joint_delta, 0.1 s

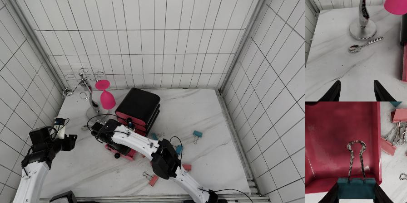R joints 61 141 137 -89 14 92, 260 83 89, 18 -14 -97, -52 -86 3, 49. L joints 18 56 38 -26 17 16, 294 349 156, 75 -7 -65, -9 -100 0, 54. Camera -115 -57 901, 65 -1 -76, -1 -100 0

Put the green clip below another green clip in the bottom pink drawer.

R488498502512508488457 L500500500500500500501
